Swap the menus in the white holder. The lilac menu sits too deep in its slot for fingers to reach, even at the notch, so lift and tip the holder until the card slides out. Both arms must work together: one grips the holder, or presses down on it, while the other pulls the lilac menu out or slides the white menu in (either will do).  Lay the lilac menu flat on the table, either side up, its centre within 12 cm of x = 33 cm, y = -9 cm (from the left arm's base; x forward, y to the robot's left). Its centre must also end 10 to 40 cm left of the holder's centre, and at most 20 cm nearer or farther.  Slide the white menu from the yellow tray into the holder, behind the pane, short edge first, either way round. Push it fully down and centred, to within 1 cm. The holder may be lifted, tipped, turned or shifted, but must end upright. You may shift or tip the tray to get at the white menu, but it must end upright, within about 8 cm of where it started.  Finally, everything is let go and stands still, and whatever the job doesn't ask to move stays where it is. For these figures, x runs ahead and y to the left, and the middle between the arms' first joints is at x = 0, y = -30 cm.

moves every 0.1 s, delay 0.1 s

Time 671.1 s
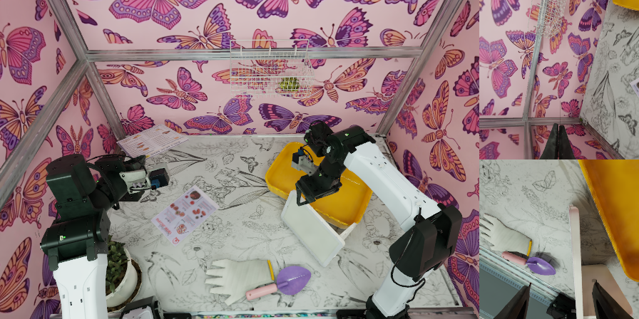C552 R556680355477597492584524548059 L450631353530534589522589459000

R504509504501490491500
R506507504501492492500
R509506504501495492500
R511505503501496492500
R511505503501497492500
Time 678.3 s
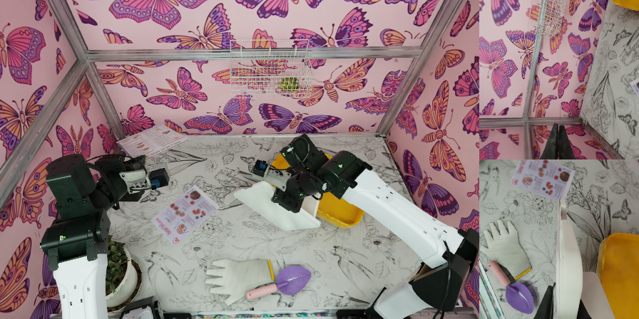C552 R529667352457587523536493593012 L450631353530534589522589459000

R472461525524487518490
R472460526524487518490
R472460527524488518490
R473461528523489518490
R476463528522490517490
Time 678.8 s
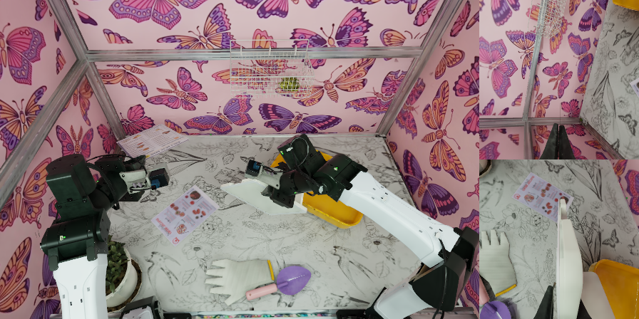C552 R522665356446579528523481595012 L450631353530534589522589459000

R478464526520492516490
R481466522518494514490
R482467520516494514490
R483467519516494514490
R483467520516494514490
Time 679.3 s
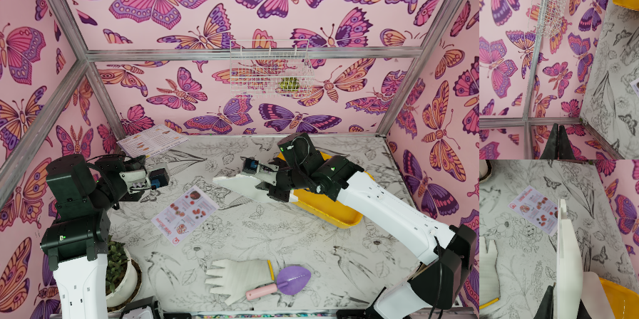C552 R518663360440573532517473595012 L450631353530534589522589459000

R484466520516495514490
R484465520516495514490
R486465518514496513490
R487465516513497513490
R489466514512498512490
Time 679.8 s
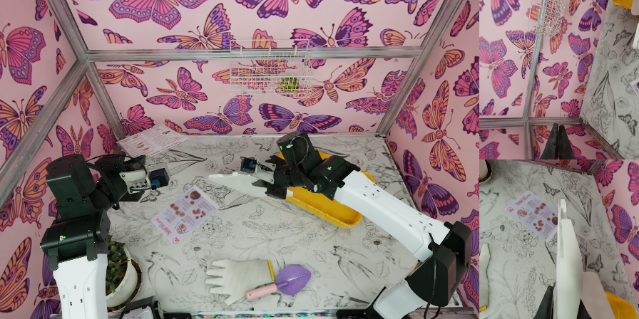C552 R515663363437570532513469594012 L450631353530534589522589459000

R490464513512498512490
R491464513512499512490
R491464513512499512490
R491464513511499512490
R491464513511499512490
R491464513511499512490
R491464513511499512490
R491464513511499512490
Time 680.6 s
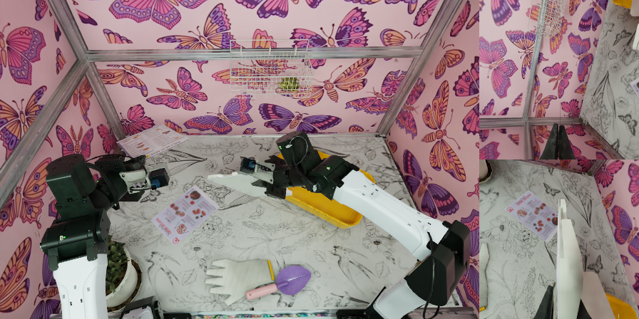C552 R515663363436570532512468594012 L450631353530534589522589459000

R491465512511499512490
R491468510511499510490
R492471508510499509490
R494474506508499508490
R495475505508500507490
